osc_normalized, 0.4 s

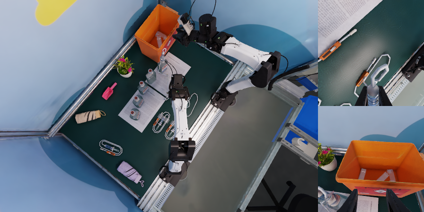R 454 -318 279, 91 11 -40, 12 -99 0, 39. L 224 -104 124, -14 -43 -89, -55 -72 43, 17. Camera 211 167 941, 11 -14 -98, -80 -60 0

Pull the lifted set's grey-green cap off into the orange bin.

[-0.304, 0.207, -0.049, 0.024, -0.111, 0.075, 0.15, 0.149, 0.026, 0.102, -0.122, 0.104, 0.245, 1.00]
